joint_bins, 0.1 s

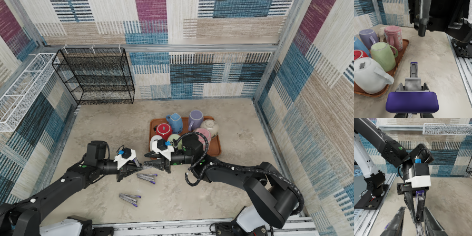R joints 41 85 40 38 -48 -6, 219 53 226, 0 100 -8, 100 -1 0, 28. L joints -15 69 32 -9 55 38, 230 100 140, 17 -90 -41, -98 -20 5, 15. Camera -123 -58 883, 64 -1 -77, -3 -100 -2

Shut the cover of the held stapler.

128 128 128 128 128 128 79 127 129 131 124 129 131 0
